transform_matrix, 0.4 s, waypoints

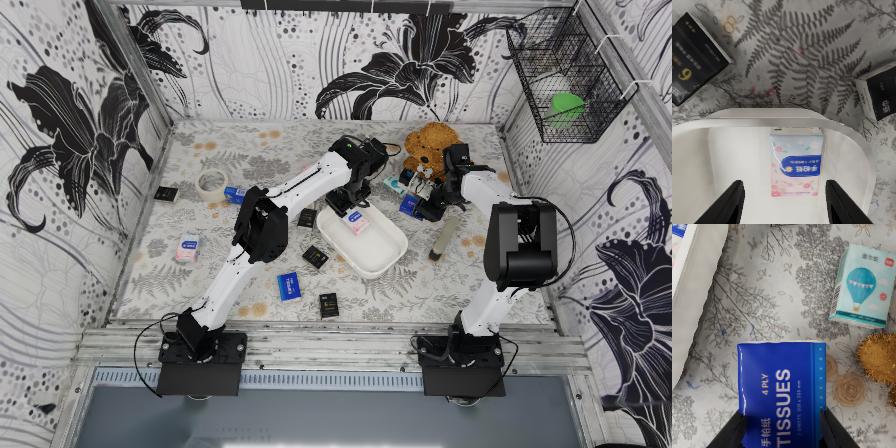R 368 -237 77, 27 32 -91, 86 -51 8, 44. L 362 -34 86, 15 3 -99, 68 -73 8, 56. Camera -191 -4 940, 50 0 -86, 1 -100 1
right matrix: 0.434 0.859 0.271 0.368 0.799 -0.506 0.325 -0.237 0.416 0.075 -0.906 0.077; gripper: 0.044
left matrix: 0.715 0.683 0.150 0.362 0.687 -0.726 0.030 -0.034 0.130 0.082 -0.988 0.086; gripper: 0.056

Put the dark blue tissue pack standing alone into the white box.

right matrix: 0.658 0.695 0.290 0.317 0.662 -0.718 0.217 -0.168 0.359 0.049 -0.932 0.121; gripper: 0.036
left matrix: 0.531 0.843 0.090 0.390 0.840 -0.537 0.080 0.097 0.116 0.033 -0.993 0.138; gripper: 0.057
